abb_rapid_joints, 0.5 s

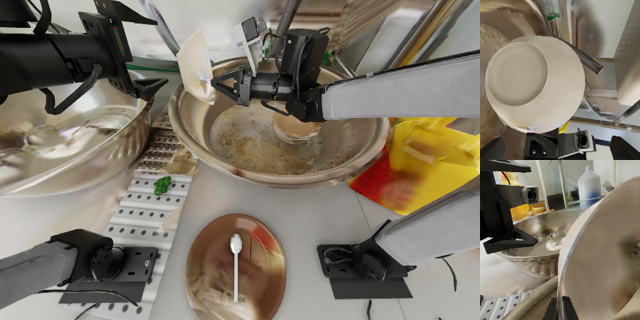R joints 32 97 64 31 -46 8, 346 49 286, 21 98 -2, 96 -21 -18, 5. L joints -15 59 58 -11 21 -86, 333 163 348, 79 -58 -21, 17 -13 98, 92. Camera -17 -2 462, 60 -1 -80, -1 -100 1
T_ROB_R: MoveAbsJ [31.7,97.0,64.3,31.1,-46.2,8.2], vmax, fine, tool0;
T_ROB_R: g_MoveTo 5.0;
T_ROB_L: MoveAbsJ [-14.5,59.0,58.0,-10.9,21.5,-85.9], vmax, fine, tool0;
T_ROB_L: g_MoveTo 92.0;

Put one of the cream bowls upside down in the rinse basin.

T_ROB_R: MoveAbsJ [32.8,96.8,63.6,44.7,-49.4,14.1], vmax, fine, tool0;
T_ROB_R: g_MoveTo 0.0;
